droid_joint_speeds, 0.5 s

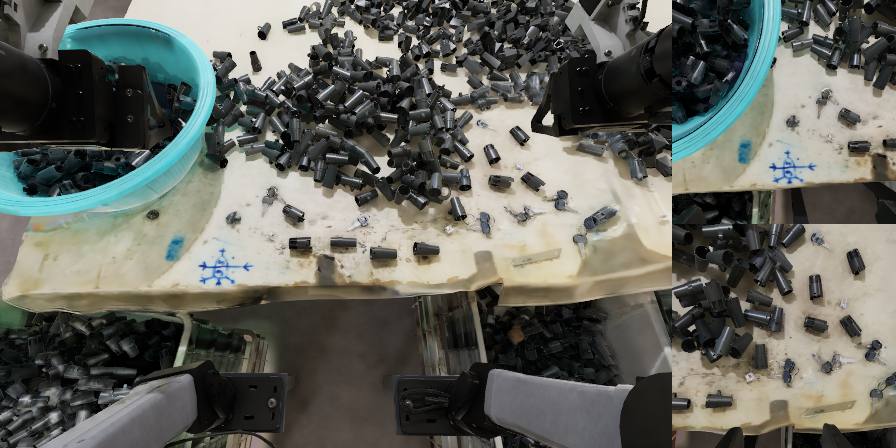R joints -17 87 96 -76 -6 -19, 329 -266 267, 41 0 -91, 7 -100 3, 45. L joints 12 75 98 -85 7 10, 271 232 320, 48 -1 -88, 0 -100 2, 92. Camera 52 2 563, 42 1 -91, 1 -100 -1

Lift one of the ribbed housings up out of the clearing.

[-0.05, 0.48, 0.23, 0.11, 0.01, -0.28, 0.52, 0.00, 0.00, 0.00, 0.00, 0.00, 0.00, 0.00]
